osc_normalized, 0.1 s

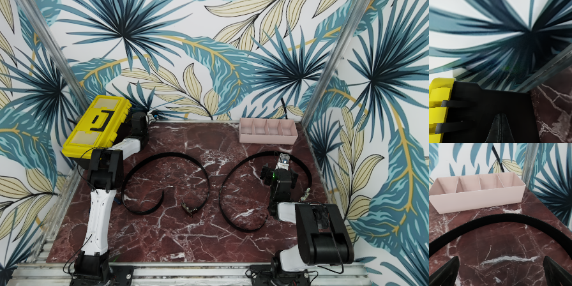R 381 -351 101, 89 -27 -37, -28 -96 3, 93. L 687 332 78, 84 47 -28, -12 -34 -93, 0. Camera -106 -59 894, 62 -2 -79, -1 -100 2

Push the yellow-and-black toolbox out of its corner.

[0.000, 0.000, 0.000, 0.000, 0.000, 0.000, -1.00, 0.014, 0.045, -0.009, -0.001, 0.009, 0.048, 1.00]
